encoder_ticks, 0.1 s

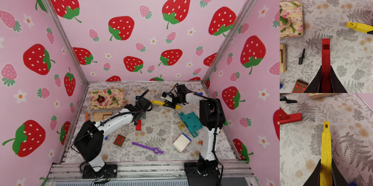R joints 7 124 85 -29 -39 -59, 455 -142 48, 21 66 -72, 96 -29 2, 22. L joints -44 97 72 -41 -19 -37, 324 73 131, 52 -4 -86, -5 -100 2, 16. Camera -107 71 893, 63 -1 -78, -2 -100 0
2132,3459,3014,1717,1602,1376,22,1550,3147,2868,1587,1828,1628,16

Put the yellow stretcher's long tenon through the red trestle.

2144,3388,2973,1687,1590,1371,0,1550,3153,2875,1574,1832,1626,0
